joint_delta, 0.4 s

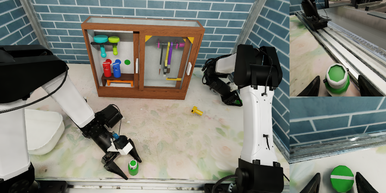R joints -6 143 102 -57 59 98, 417 -491 21, -15 -85 -51, -98 18 0, 57. L joints -42 112 33 4 70 73, 79 17 22, -58 -75 -33, -79 61 2, 66. Camera -118 -12 522, 74 -2 -68, 1 -100 3

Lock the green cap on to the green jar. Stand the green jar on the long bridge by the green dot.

R500500500497500501457 L500497493524497488457
